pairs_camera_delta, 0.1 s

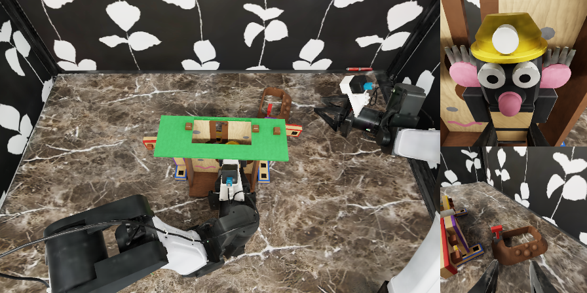R 267 -106 747, -79 -38 49, 59 -68 43, 35. L 32 58 680, 7 -77 63, 99 0 -10, 31. Camera 712, -1 -53 -85

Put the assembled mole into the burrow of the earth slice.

R: position x=+0 y=+0 z=+0 rotation rx=+0.1 ry=+0.1 rz=+0.0 grip=+1 | L: position x=-1 y=+4 z=+5 rotation rx=-4.5 ry=-3.6 rz=+2.9 grip=-31
